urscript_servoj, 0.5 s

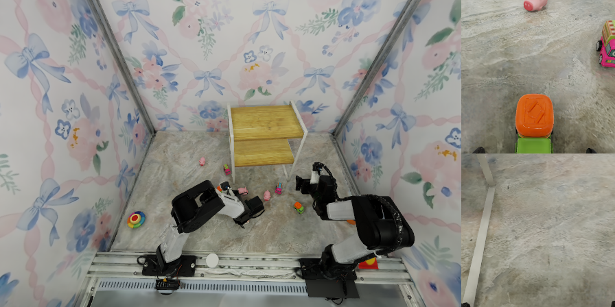R joints 0 90 20 43 -2 1, 377 -298 62, 89 4 -45, 3 -100 -3, 93. L joints -58 118 58 -26 -65 -86, 301 108 26, 78 45 -44, 51 -86 2, 65. Camera -127 61 869, 63 2 -78, 2 -100 -1
servoj([0.0066, 1.5693, 0.3551, 0.7582, -0.0287, 0.0118]) # right
rq_move(0) # right
servoj([-1.0200, 2.0508, 1.0111, -0.4480, -1.1265, -1.5029]) # left
rq_move(76) # left

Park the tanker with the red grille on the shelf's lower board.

servoj([-0.9898, 2.0859, 0.9676, -0.3101, -1.1542, -1.4329]) # left
rq_move(72) # left
